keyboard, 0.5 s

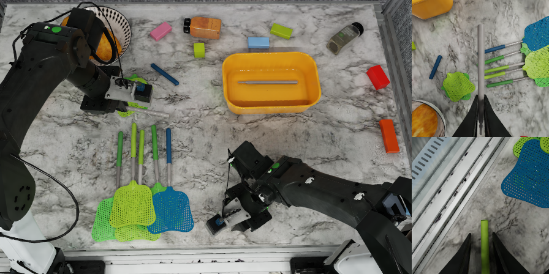R 71 835 112, -42 86 -30, -56 2 83, 33. L -175 717 349, 34 94 -3, -20 5 -98, 9. Camera 850, 2 93 36, 100 -2 0

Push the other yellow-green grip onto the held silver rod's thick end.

L> x9
